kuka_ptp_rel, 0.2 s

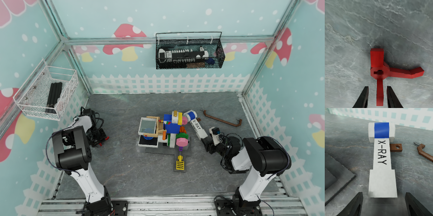R joints 3 103 15 65 -24 -10, 349 -218 47, 81 45 -37, 48 -88 0, 64. L joints 16 108 71 -52 -1 -17, 322 403 26, 1 2 -100, 56 -83 -1, 30. Camera -121 48 892, 63 -1 -77, -1 -100 0

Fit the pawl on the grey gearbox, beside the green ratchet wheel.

R: GRIP(63.8)
L: PTP_REL {A1 0.08, A2 -0.02, A3 0.06, A4 -0.01, A5 0.00, A6 0.07}
L: GRIP(29.9)
